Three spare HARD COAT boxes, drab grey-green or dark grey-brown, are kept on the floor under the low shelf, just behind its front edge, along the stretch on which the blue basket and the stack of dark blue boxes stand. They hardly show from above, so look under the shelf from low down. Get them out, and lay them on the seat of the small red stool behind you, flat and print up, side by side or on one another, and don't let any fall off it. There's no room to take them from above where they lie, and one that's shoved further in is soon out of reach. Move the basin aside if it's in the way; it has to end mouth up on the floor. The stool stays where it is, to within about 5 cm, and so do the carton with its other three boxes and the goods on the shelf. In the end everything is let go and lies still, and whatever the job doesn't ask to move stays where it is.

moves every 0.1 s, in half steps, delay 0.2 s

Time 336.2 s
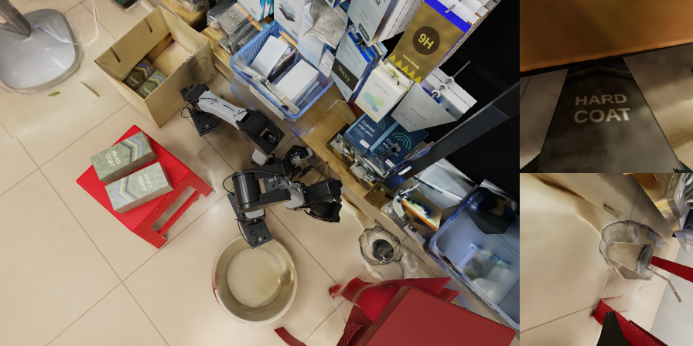C574 R570789290566568468563427473000 L555819361590522539539502408076

L495494497
L495494497
L495494497
L496494498
L496494498
L496494500
L497494501
L486486488498508499490
L472480475497518501490
L459472457496534504490
L453462438496546509490
L453452420495556511490
L459442408491562509490
L463432403487566507490
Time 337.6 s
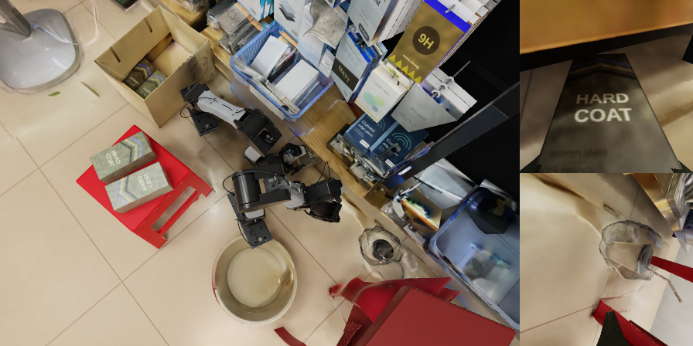C574 R570789290566568468563427473000 L547818361592527529529504404074

L465426404486566506490
L467418410484566505490
L468410417482564504490
L468402426481562502490
L470396436481558502490
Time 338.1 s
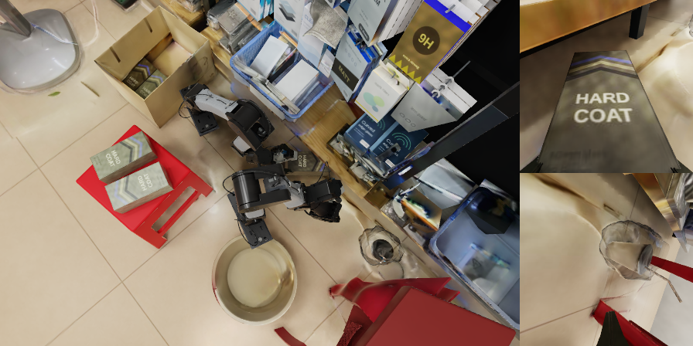C574 R570789290566568468563427473000 L537815352591540498496504400074

L470388453480558499490
L471380468479556496490
L468366479478558491490
L462358483475562487490
L454350490471564481490
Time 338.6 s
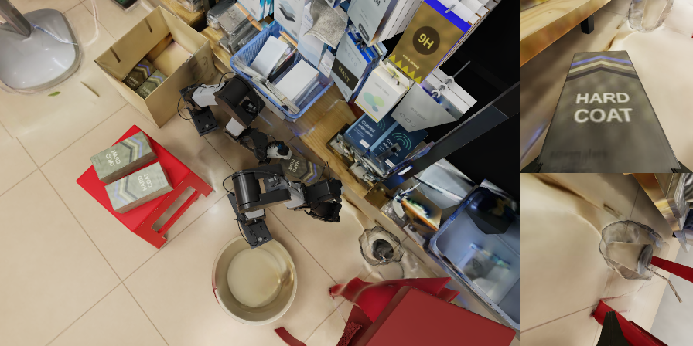C574 R570789290566568468563427473000 L526803347577551462460492409074

L446346491468566475490
L437346491468566470490
L429348489467568468490
L421348487466568465490
L417348487464568464490
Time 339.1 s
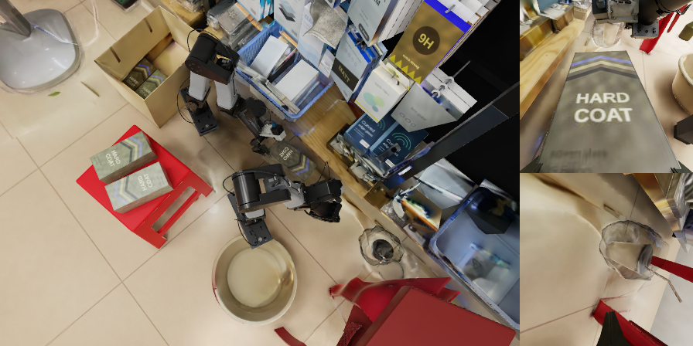C574 R570789290566568468563427473000 L517782352563542435437480425074

L407350485466570465490
L399356483469570464490
L389362476471572465490
L382370472474572467490
L375382469477574470490
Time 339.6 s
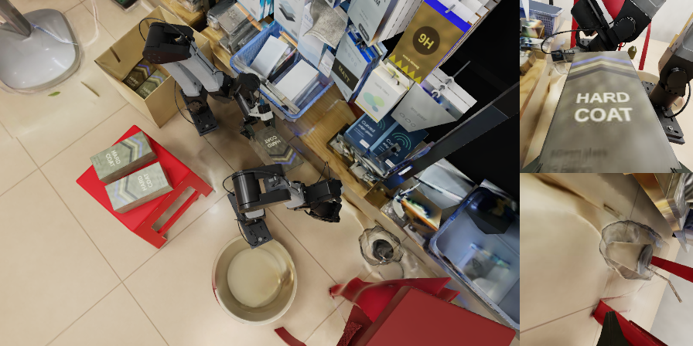C574 R570789290566568468563427473000 L505759354544521413416476452074

L377386468479572470490
L386398469484566474490
L394408471487560478490
L396414470488558479490
L399418474489556481490
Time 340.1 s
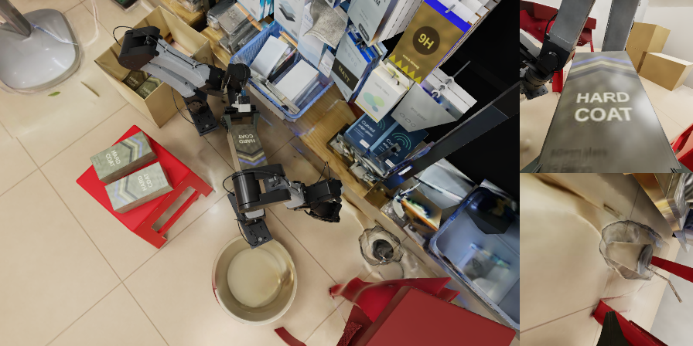C574 R570789290566568468563427473000 L488745350516507401404480483074

L400424477491552482490
L399426478492550485490
L399430483494550486490
L400432486494548486490
L403434489491546482490
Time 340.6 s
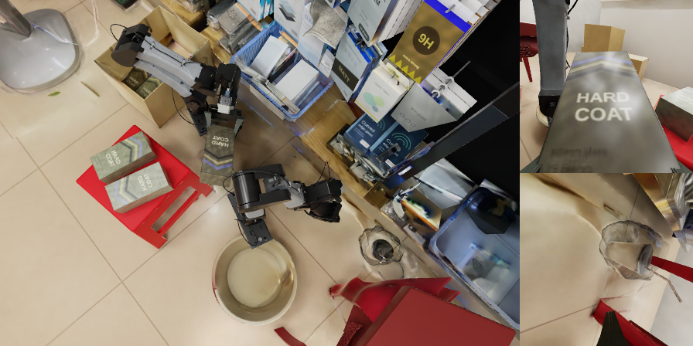C574 R570789290566568468563427473000 L469735343483502401403485517074

L402434491488546479490
L400438495489546481490
L400440499492544485490
L401442502490544484490
L404442503485542477490
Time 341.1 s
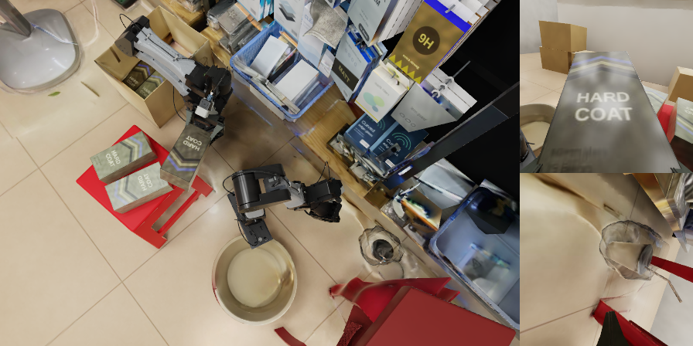C574 R570789290566568468563427473000 L451728340456502410411485544074

L406446504482540478490
L407448507480538477490
L408454510483538480490
L410454511482536482490
L410460511482536482490
